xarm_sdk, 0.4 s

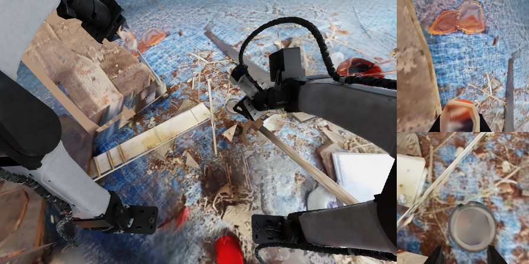R 354 -101 62, 33 46 -82, 75 -65 -6, 42. L 497 258 212, 55 -10 -83, 59 -66 47, 30. Camera 51 -4 567, 37 6 -93, 7 -100 -4
right.set_servo_cartesian([354.2, -100.8, 62.4, -175.8, -34.2, 46.8])
right.set_gripper_position(387)
left.set_servo_cartesian([496.8, 258.1, 212.0, 150.3, -17.4, 51.6])
left.set_gripper_position(270)

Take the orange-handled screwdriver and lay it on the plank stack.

right.set_servo_cartesian([361.2, -105.1, 66.6, -180.0, -34.2, 48.9])
right.set_gripper_position(398)
left.set_servo_cartesian([496.4, 382.3, 176.3, 170.9, -21.6, 55.2])
left.set_gripper_position(236)
